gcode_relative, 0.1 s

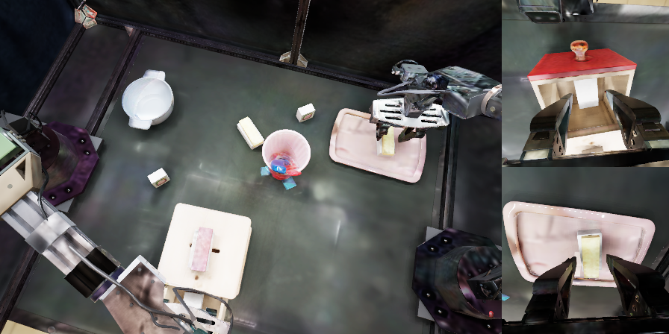R 272 -270 41, -2 -1 -100, 16 -99 1, 44. L -206 49 80, -1 9 -100, -6 99 9, 48. Camera -116 -45 723, 32 9 -94, 27 -96 0

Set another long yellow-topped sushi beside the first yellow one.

T1 G91 G1 X0.1 Y0.0 Z0.3 A0.0 B0.0 C0.1 S43.5
T2 G91 G1 X0.7 Y-0.8 Z2.0 A-0.3 B-0.1 C0.3 S48.8
